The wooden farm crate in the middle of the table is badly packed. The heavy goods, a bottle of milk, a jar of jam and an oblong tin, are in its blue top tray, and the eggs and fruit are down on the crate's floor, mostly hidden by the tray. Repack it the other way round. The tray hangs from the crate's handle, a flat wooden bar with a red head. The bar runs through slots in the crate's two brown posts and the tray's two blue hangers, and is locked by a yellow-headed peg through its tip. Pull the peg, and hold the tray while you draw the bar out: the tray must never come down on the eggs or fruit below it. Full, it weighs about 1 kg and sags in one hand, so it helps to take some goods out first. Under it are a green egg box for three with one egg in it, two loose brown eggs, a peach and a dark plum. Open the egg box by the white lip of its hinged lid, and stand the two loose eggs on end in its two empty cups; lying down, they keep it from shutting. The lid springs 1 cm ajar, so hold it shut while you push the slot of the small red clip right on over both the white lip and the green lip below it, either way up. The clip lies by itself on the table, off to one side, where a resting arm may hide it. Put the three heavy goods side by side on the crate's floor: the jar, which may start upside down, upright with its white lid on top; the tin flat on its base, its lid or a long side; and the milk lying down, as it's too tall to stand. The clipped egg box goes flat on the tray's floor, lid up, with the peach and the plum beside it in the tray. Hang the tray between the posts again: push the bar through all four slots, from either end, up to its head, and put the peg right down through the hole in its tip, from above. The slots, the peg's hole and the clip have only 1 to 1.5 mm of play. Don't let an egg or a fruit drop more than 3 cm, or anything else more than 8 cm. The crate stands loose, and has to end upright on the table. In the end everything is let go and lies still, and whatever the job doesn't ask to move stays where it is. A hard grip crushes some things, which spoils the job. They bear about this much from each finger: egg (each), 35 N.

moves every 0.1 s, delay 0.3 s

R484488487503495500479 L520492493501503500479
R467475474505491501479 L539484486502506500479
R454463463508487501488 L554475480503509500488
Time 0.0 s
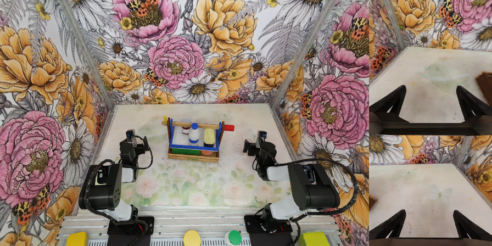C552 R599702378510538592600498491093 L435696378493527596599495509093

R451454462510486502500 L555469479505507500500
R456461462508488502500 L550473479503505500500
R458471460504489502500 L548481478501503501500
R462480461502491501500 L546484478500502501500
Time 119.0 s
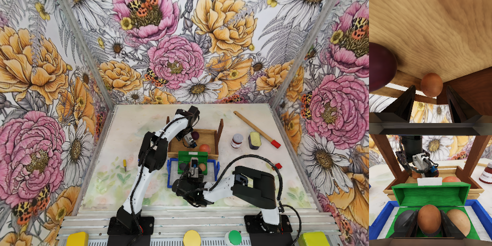C552 R511708345502528596600504497041 L495713394482594528423504437058

R502502498 L500514499496500499500
R502502499 L500511499497500499500
L501504500
L502499500
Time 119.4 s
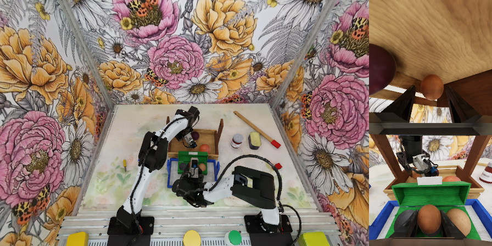C552 R511708345502528596600505497041 L494715394482595527423504437058

L502498501
L501498501
L501498501
L501498501
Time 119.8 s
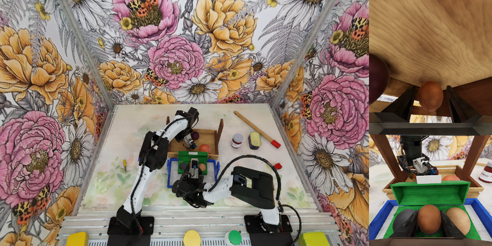C552 R511709345503527596600504496041 L494718394483595525423502437058

L500498501
L501498501
L501498501
hold
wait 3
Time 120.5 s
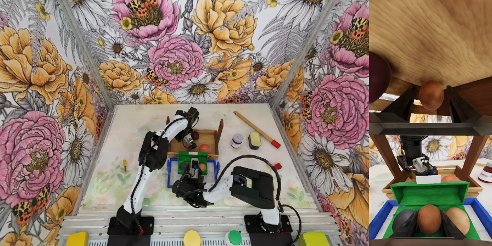C552 R512709345503527596600504496041 L495717394483595525423503437058

R499499500499501500514 L499500499500500500495
R499500500499501500509 L499500499500500500495
R499500500499501500505 L499500499500500500494
L499500499500500500494
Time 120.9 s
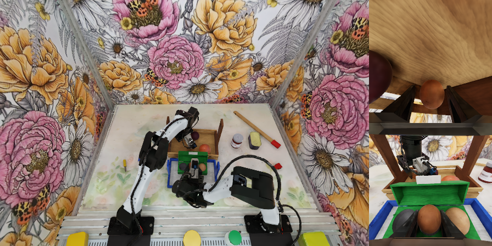C552 R512709345503527596600504496041 L495717394483595525423503437058

R498499501 L500501499500500500494
R498498501 L499501499500500500494
R498499501 L499501499500500501494
L499500499500500501494
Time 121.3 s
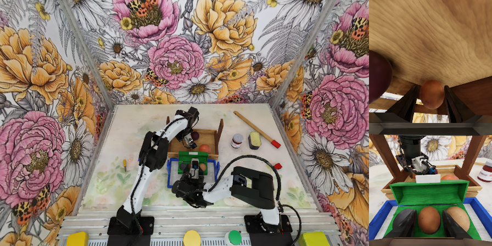C552 R512709345504528596600505495051 L495717394483595525423503437049

L500499500500500500494
L500499500500500500494
hold
hold
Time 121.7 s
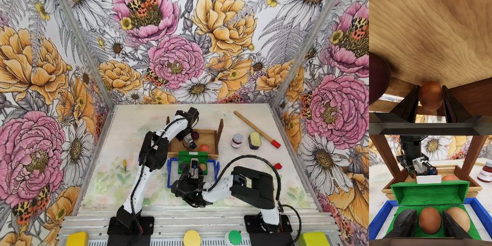C552 R512709345504528596600504495051 L495717394483595525423503437041

hold
L500499500500500500507
hold
hold
hold
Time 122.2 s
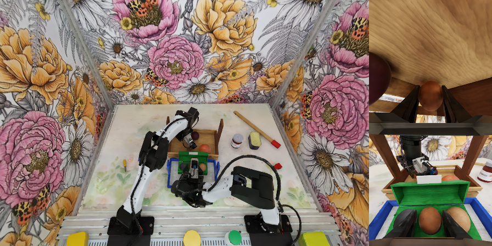C552 R512709345504528596600504495051 L495717394483595525423503437040

L503486496
L505474493
R500482498 L507463491
R500465497 L509454492
R507449496499498501500 L512453491502500499500
R513437495498496502500 L512455490
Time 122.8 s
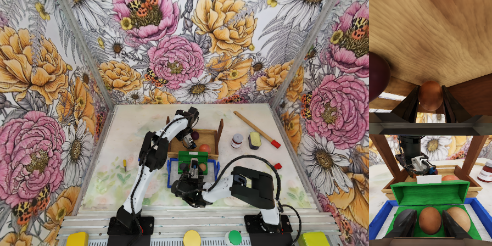C552 R512709345504528596600504495051 L494715393483596524423502437040

R531440494493491502500 L506462484503499498500
R546453492486485499500 L500471479504499496500
R555472494480482494500 L494480473505499495500
R552481497477482491500 L497471479511499490500
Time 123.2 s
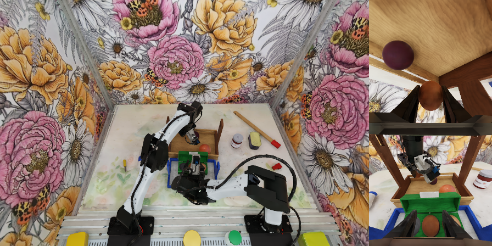C552 R513694344502527596600508496051 L499702392485595528422506438040

R542492499475483489500 L502464484516499486500
R537504497473484486500 L505463486518499484500
R530508498472486486525 L504466482518500482500
R525503500472488489525 L502470478519500481500
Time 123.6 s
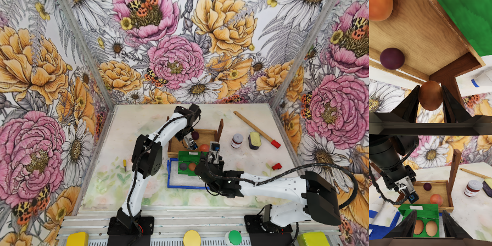C552 R530677346492539592599512503051 L494698381485595527422506438040

R515502499474492494513 L499470472520500480500
R506505498476496497500 L499466471522500478500
R495513497478498499500 L501465471523499476500
R489519498478501500500 L501465472523498474500
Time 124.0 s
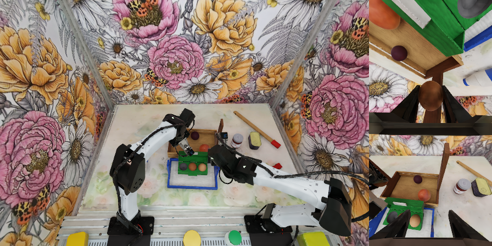C552 R541676350494560579600502507075 L491690370496592539423522440040

R486519500479504502500 L503468473521496473500
R484516503480506504500 L504469474519494471500
R481515503481507505500 L509472478516490470500
R481516503481508505500 L513475482512486468500
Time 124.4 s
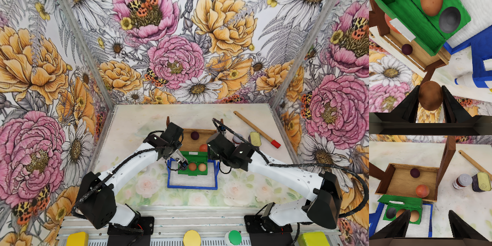C552 R540678353497575566600499505075 L485683355511583555429545446040

R482517503480508505500 L519479488509482468500
R484518504480509505500 L521482493506478468500
R487519504480509505500 L523485497504475468500
R489520504480509505500 L523485500503473468500
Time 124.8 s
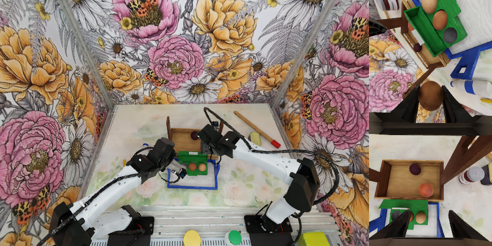C552 R533683357501584554600501497075 L485679344524572565445566448040

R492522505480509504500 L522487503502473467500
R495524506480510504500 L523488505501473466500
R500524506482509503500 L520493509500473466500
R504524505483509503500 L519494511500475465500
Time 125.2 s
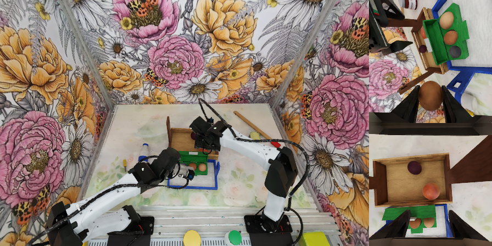C552 R528688363503591540599503486075 L492678339528566570471575440040

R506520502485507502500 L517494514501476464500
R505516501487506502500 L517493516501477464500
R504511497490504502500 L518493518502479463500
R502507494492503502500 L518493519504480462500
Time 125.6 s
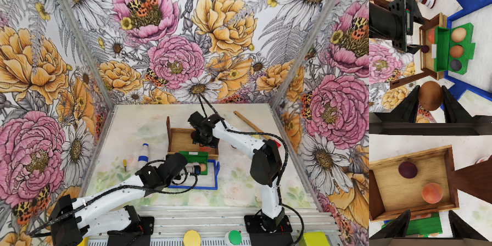C552 R528696369506596527597501475075 L496680338527562574503576435040

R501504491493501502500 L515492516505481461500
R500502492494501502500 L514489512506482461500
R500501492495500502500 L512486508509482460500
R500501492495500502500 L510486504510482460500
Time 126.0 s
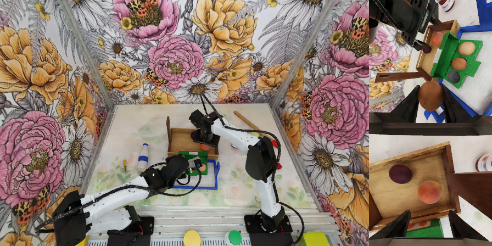C552 R530699372507597522595500470075 L499684341528557577534569437040

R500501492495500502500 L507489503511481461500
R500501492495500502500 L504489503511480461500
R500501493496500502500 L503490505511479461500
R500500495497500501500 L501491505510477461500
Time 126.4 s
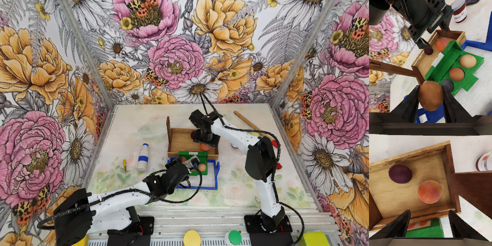C552 R530699372507598521595500470075 L500687340530548582557560444040

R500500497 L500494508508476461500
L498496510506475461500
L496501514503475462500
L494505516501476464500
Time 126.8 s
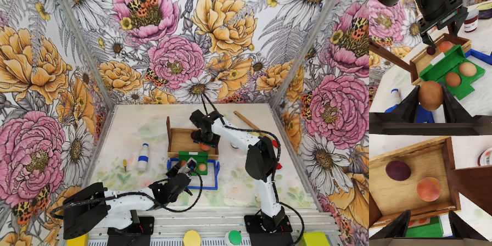C552 R530700370505598517595500470075 L501693339525536590580544460040

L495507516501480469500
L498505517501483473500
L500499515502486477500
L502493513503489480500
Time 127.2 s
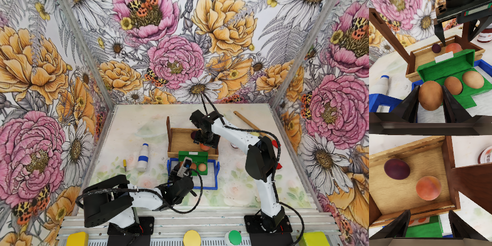C552 R530700369505599516595500470075 L499700341514532594595523477040

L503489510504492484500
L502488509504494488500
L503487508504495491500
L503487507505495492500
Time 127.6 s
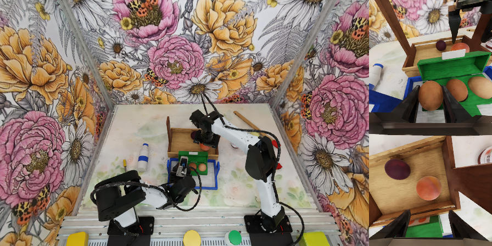C552 R530700369505599516595500470075 L498704344509533594599509487040

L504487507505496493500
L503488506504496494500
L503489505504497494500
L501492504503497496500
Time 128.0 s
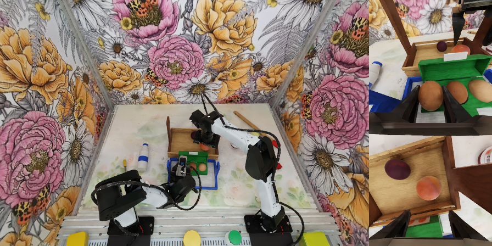C552 R530700369505599516595500470075 L498704344508533594599505489040

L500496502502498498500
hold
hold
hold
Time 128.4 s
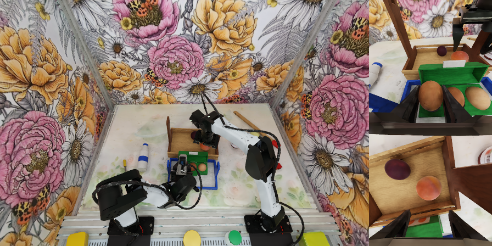C552 R530700369505599516595500470075 L499701346507529595600501492040

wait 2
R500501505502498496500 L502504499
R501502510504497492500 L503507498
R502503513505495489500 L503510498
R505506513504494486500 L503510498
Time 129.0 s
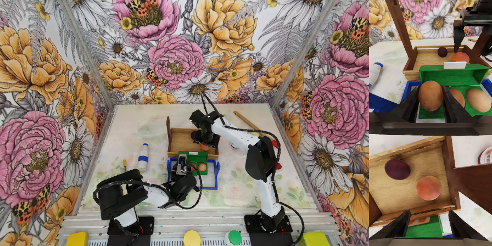C552 R530700370505598517595500470075 L499701346506528596600501493040

R507507511504494485500 L502509499
R506507511504493485500 L502509499
R505513506503494488500 L501509498
R503518503501495490500 L500509498
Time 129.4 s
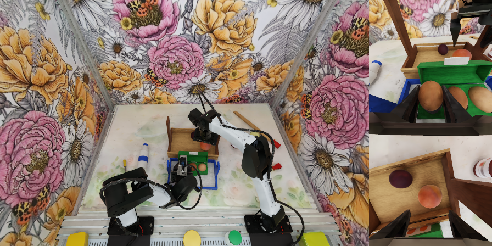C552 R530700375511597522595496470075 L499704346505529595600502494040

R502523500500496493500 L500509498
R501528498500497495500 L499509497
R501530496499497496500 L498508497
R500528496499497497500 L498509496
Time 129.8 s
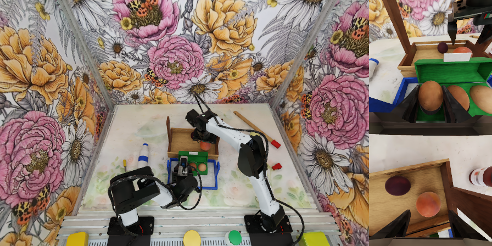C552 R531702379520594527596487473075 L500707346506529596600501494040

R498522498500497498500 L498510496
R498521497500497498500 L498510495498502502500
R499518496499497497500 L498510495497502502500
R500516495498497497500 L498510495497502503500
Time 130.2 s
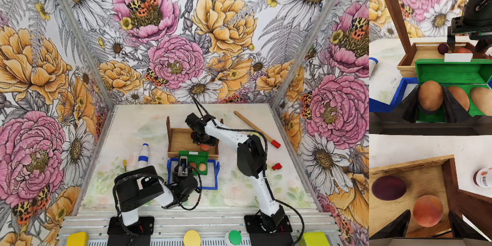C552 R532708379521594527595486474075 L500707347505527596600499495040

R500513495498498497500 L498510495497502503500
R501512494498498497500 L498510495497502503500
R501511494498498497500 L498510495497502503500
R501511494498498497500 L498509495497502504500
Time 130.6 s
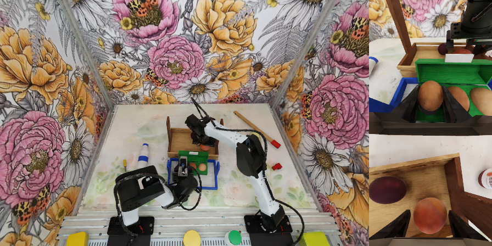C552 R531711379521594528596487474075 L500707347504526596600498496040

R501511493498498496500 L499507496498502503500
R501510494498498497500 L500502498
R501507495499498498500
R501503498
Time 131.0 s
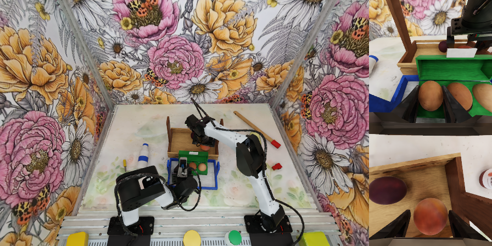C552 R531711379521594528596486474075 L499709346504528596600500495040

hold
R500496502
R500496502
R500496501
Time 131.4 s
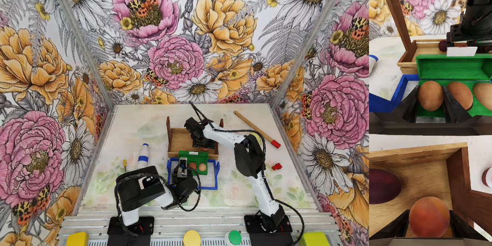C552 R532714377523594526596483476075 L499709346505528596600500495040

R500496501
R500496501
R500496500
R500497500
R500497500
R500497500500500500495 L500500500500501500514
R500497500500500500495 L500501500500501500509
R500497501500500500494
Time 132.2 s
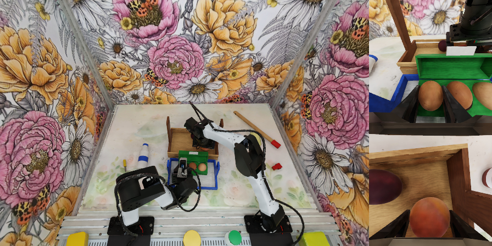C552 R531714378523594527596483477075 L499710346505528596600500495040

R500497501500500500494
R500497500500500500494
R499497500500500500494
R499497500500500500495
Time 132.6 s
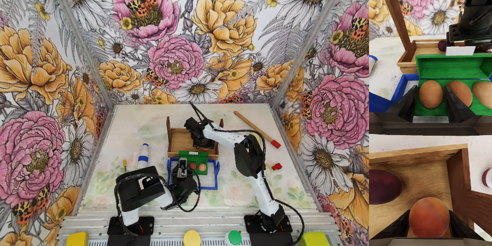C552 R532714378523594527596483477069 L499709346506528596600500494049

R499497501500500500495
R499498502501500501507
hold
hold
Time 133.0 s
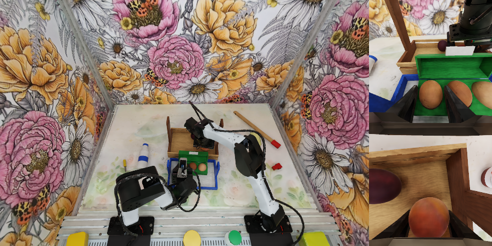C552 R532714377523594526596483477066 L500709346506528596600500494049

hold
R499490500500500500504 L500483499
R500479500 L500465497
R500469500 L498448497498500500519
R501465499 L498436498497500499519
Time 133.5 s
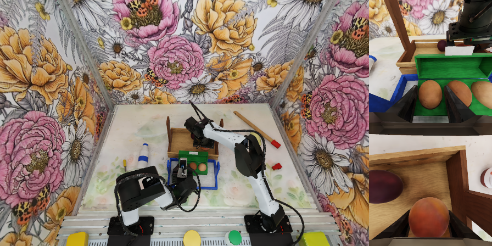C552 R531713378523594527596483477066 L500710346507529596600500493049

R503467493 L493438499492503501511
R504468488499499499500 L486447499486507504500
R503468481499498500500 L472463498484512508500
R501465477501496501500 L464474497483516509500
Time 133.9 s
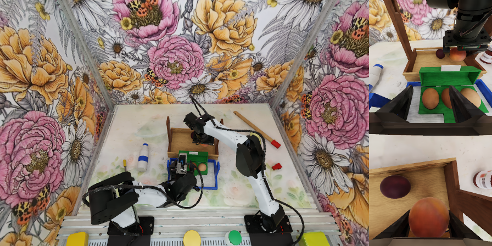C552 R530705379522593528596485476066 L500694345510530595600498491067

R498463474502495503500 L460483494484520510500
R498467472501495503500 L464483493484524509500
R498475467500494502500 L474480495486525507500
R497481464500493502500 L483478496488526506500
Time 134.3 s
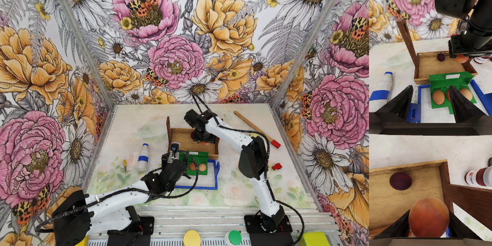C552 R530696375520593529597486478066 L491681346517543589598499482067

R496487455500492503500 L496481499489525504500
R493487452501491505500 L503482502491522503500
R490491450502492506500 L514484509493518502500
R488495451502493506500 L520484515495515502500
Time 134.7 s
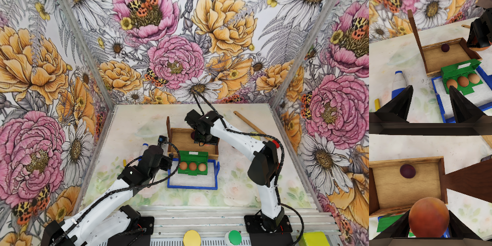C552 R530686366516593533598489484066 L478678347527559576594502466067

R488507452501497503500 L525483521497511501500
R489516453499500500500 L526482525499507501500
R493524457499503497500 L526481528501505501500
R497528460498505495500 L526481530501503501500
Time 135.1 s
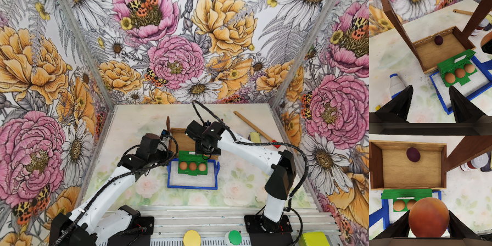C552 R528682349509593536600492495066 L481679350535571561587500451067

R502530467499506495500 L527483531501501501500
R505531473500507496500 L527486533501500501500
R509532482500506497500 L527493535500497501500
R510531488501505498500 L527497538500494501500
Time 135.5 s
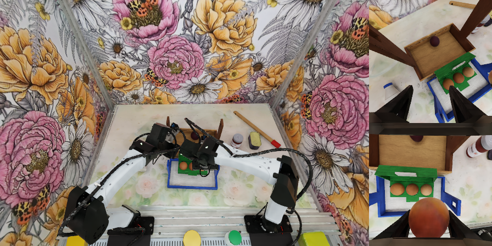C552 R525688334512593534599488497066 L488680358535577554584499445067

R508526493501504499500 L528503541500490501500
R506521495502503500500 L528506544500487501500
R503514496502502501500 L528509546500484501500
R504511497 L528510548500483501500
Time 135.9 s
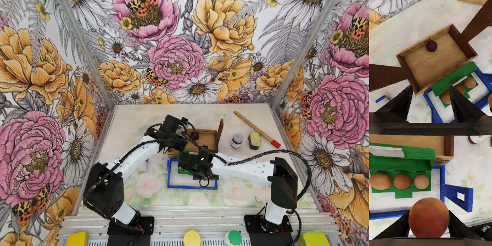C552 R528698328518593532598483494066 L498685367533581547583498444067

R503506498 L526508545501483501500
R503504498 L523507542501483501500
R503503498 L518502535502485501500
R504503497 L514499531502486501500
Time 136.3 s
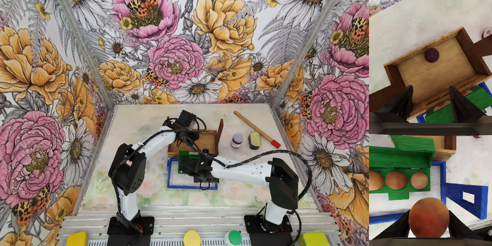C552 R529702327518593533598484493066 L508695380526586544588498453067

R505503497 L508494522503489501500
R505503497 L505491517503491500500
R505503498 L501488511504493500500
R503502499 L500485510504494500500
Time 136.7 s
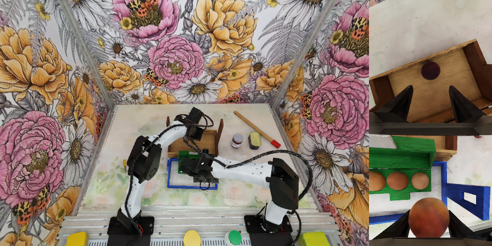C552 R528703327517593534599485492066 L515702389519588544592499462067

R502501499 L500484509505495500500
L500483509505496500500
L500484508505496500500
L500484508505496500500
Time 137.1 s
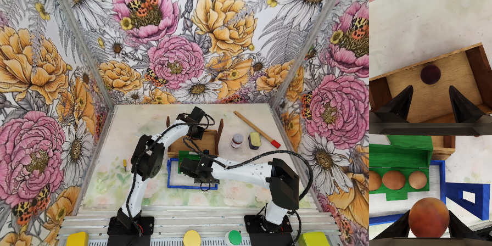C552 R529703327518592534598484492066 L515703391517589543594499465067

L501486508505496499500
L500491505503498499500
L500495502
L500496502
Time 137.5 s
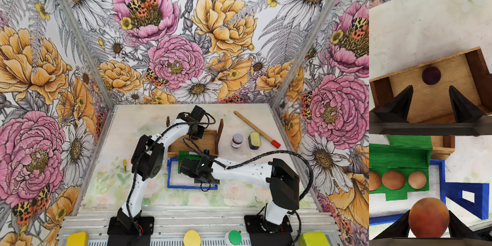C552 R529703326518592534598484492066 L515702392516588545594499467067

L501496502
L501496501
L501496501
L501496501
